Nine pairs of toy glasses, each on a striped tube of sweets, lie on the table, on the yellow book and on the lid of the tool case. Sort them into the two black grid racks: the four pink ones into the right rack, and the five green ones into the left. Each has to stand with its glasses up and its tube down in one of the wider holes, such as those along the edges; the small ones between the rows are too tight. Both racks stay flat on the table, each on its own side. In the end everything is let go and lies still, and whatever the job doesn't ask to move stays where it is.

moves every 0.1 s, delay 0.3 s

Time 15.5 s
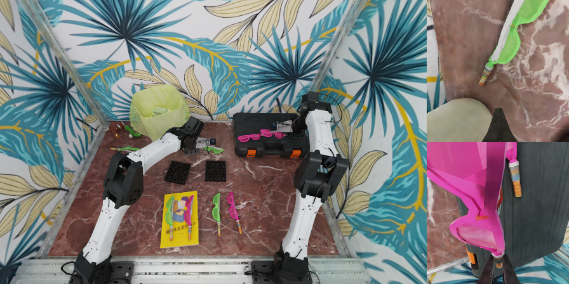C552 R592660390497594535505465594010 L481684391508585552509551414000

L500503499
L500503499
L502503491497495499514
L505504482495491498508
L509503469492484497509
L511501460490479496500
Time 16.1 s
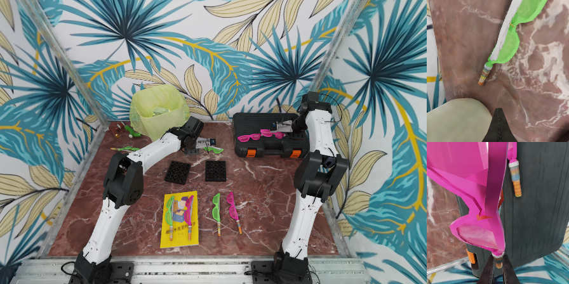C552 R592660390497594535505465594010 L481684390507586551509550414003

L509499454489475495510
L507495453489472495507
L500491468493478496500
L499491468493477496507
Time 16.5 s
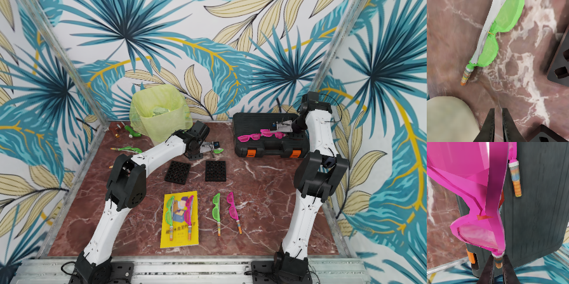C552 R592660390497594535505465594010 L485686381503589545520543412013

L500491466493476496507
L500491471494480497500
L503491466493480497507
L506491462492479496507
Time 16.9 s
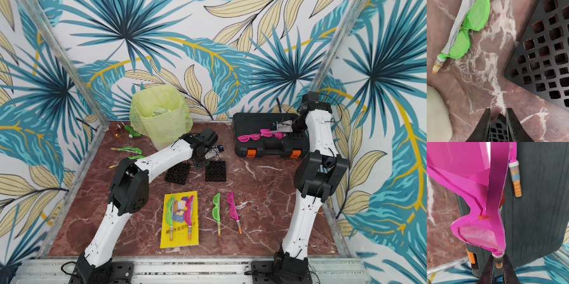C552 R592660390497594535505465594010 L488686368497593536542533415024

L504490469494481496500
L506490465493480495500
L507490462491478495500
L505491466492481496500
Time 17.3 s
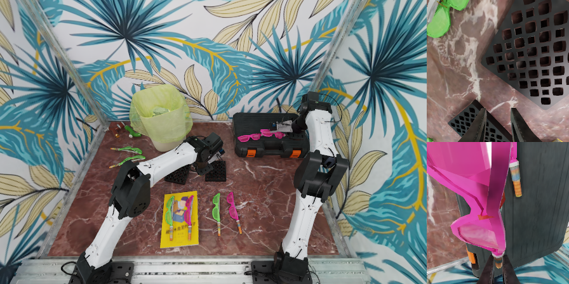C552 R592660390497594535505465594010 L491686359494596529554528421031

L506493462491480497500
L507493459490479496500
L506492464492481497500
L507491461491480497500
